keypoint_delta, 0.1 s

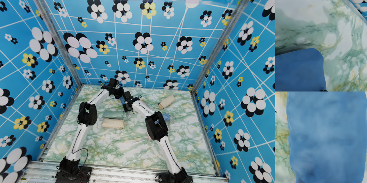R -64 851 565, -18 89 42, 92 1 38, 45. L -104 822 697, 57 72 39, 70 -68 22, 0. Camera 874, 1 74 67, 100 -2 0

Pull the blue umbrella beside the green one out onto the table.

R510492488546497527464496491 L496524494489515490488513488
